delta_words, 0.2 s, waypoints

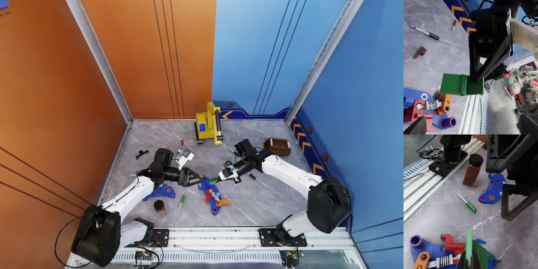R 72 701 327, -84 49 -25, -42 -27 87, 5. L -15 687 331, 96 26 -3, 20 -78 -59, 90. Camera 874, 0 76 65, 100 0 0

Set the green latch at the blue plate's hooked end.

R left 3 up 16 near 3 tipaway 3 ccw 2 tipleft 3 close 5 L right 0 open 1
